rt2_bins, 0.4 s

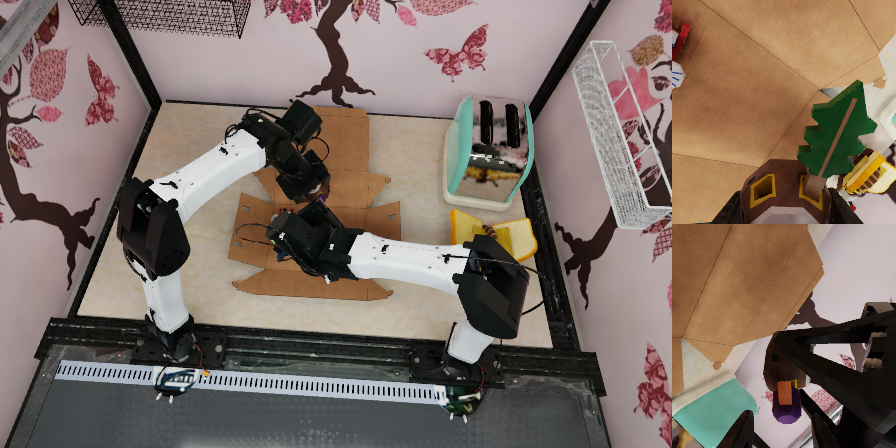R 274 10 191, 90 2 -42, 31 64 70, 35. L 327 22 172, 14 -40 -91, 53 -74 41, 48. Camera -184 -35 915, 50 1 -87, 6 -100 2

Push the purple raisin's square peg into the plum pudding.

0 129 129 128 128 127 128 155 128 128 128 128 128 128 140
